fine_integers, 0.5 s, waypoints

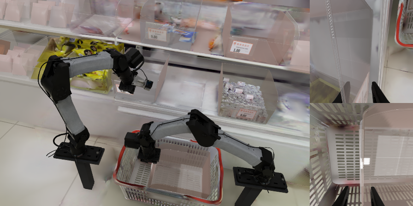R 82 79 188, 16 -10 -98, -6 -99 10, 36. L 284 211 479, 44 -12 -89, -88 12 -45, 34. Camera -555 11 1118, 76 8 -64, 14 -99 4
8235,7870,18803,30287,-785,2564,3598,28431,21140,47897,-18466,21374,-5663,3438

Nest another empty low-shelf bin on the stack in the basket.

8998,4699,28073,30381,-882,2157,3582,22701,21853,47075,-20455,23321,-2109,944
